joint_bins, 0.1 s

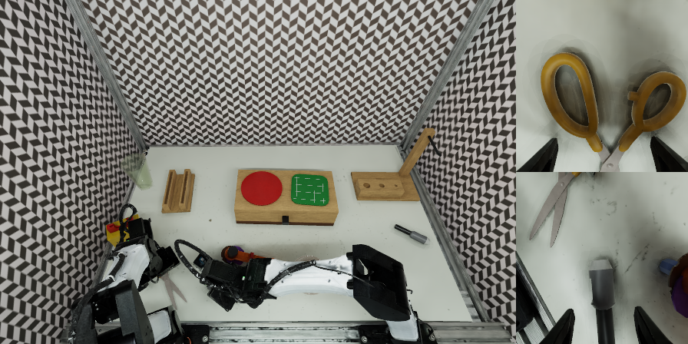R joints 78 117 84 -28 10 16, 125 177 67, 25 44 -86, 87 -50 0, 55. L joints 20 70 30 -40 -3 -18, 181 380 19, 12 9 -99, 62 -78 0, 87. Camera -119 57 879, 63 1 -77, 0 -100 -2

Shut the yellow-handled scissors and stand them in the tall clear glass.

128 128 128 128 128 128 146 128 128 128 128 128 128 230
